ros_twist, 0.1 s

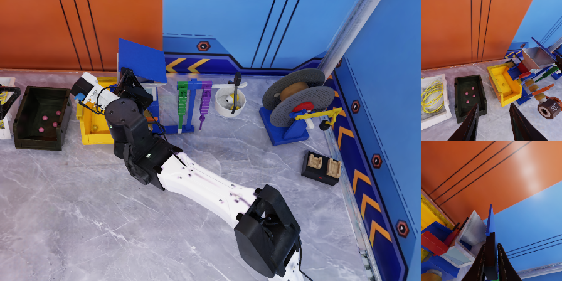R 494 68 289, 100 5 -3, 6 -51 86, 16. L 449 308 293, 77 -42 -48, -35 -91 23, 44. Camera 6 2 847, 50 -16 -85, -9 -99 14

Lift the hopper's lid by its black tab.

right_twist: {linear: {x: 0.000, y: -0.044, z: 0.014}, angular: {x: 0.61, y: 0.05, z: 0.01}}
right_gripper: {position: 0.016}
left_twist: {linear: {x: 0.000, y: 0.000, z: 0.000}, angular: {x: 0.00, y: 0.00, z: 0.00}}
left_gripper: {position: 0.044}
